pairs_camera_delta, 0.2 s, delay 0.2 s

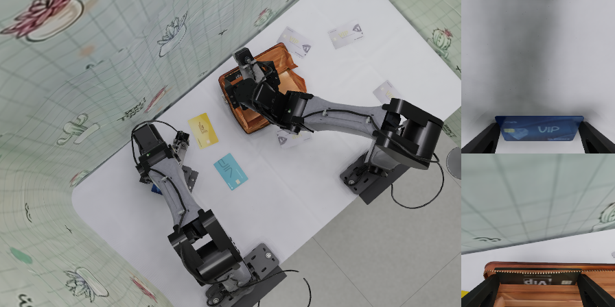R 29 -198 1211, -40 -58 71, 86 -51 8, 86. L -155 72 1265, -4 25 97, 95 30 -4, 85. Camera 1280, 0 -9 -100

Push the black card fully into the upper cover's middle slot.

R: position x=-4 y=-6 z=-16 rotation rx=+0.5 ry=-1.1 rz=+0.1 grip=+6 | L: position x=+0 y=+0 z=+0 grip=-6
